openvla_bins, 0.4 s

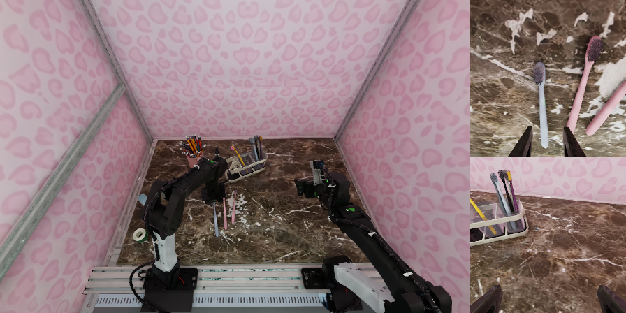R 299 91 807, -17 -36 92, 98 -16 12, 92. L -89 216 895, 3 73 69, 99 -12 8, 30. Camera 889, -1 -63 -77

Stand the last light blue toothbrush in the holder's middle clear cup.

128 128 128 128 128 128 255 128 129 128 128 128 128 83
